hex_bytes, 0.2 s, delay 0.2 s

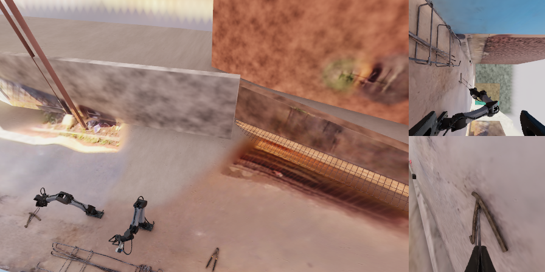R -1873 2133 988, -74 67 -3, 64 72 25, 4. L -882 2032 582, -96 2 -27, -1 -100 -2, 92. Camera 2292, 0 71 70, 100 0 0

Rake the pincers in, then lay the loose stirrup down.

7FE8048027F57FE7FBFFF800800800800800800010
